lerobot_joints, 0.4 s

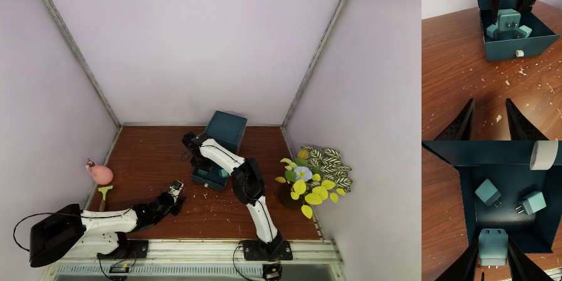R joints 40 125 112 -72 9 62, 353 -29 106, 16 -6 -98, -37 -93 0, 40. L joints -58 72 17 15 -22 -17, 218 87 61, 69 -39 -61, -49 -87 0, 51. Camera -113 -58 898, 63 0 -77, 1 -100 1
{"right_j1.pos": 40.4, "right_j2.pos": 124.8, "right_j3.pos": 111.8, "right_j4.pos": -72.3, "right_j5.pos": 9.3, "right_j6.pos": 62.4, "right_grip.pos": 41, "left_j1.pos": -58.1, "left_j2.pos": 71.8, "left_j3.pos": 17.0, "left_j4.pos": 15.1, "left_j5.pos": -21.8, "left_j6.pos": -16.6, "left_grip.pos": 51}

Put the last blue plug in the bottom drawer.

{"right_j1.pos": 41.8, "right_j2.pos": 127.5, "right_j3.pos": 116.1, "right_j4.pos": -77.8, "right_j5.pos": 18.9, "right_j6.pos": 63.7, "right_grip.pos": 0, "left_j1.pos": -69.4, "left_j2.pos": 94.8, "left_j3.pos": 26.2, "left_j4.pos": 38.6, "left_j5.pos": -42.3, "left_j6.pos": -24.5, "left_grip.pos": 51}
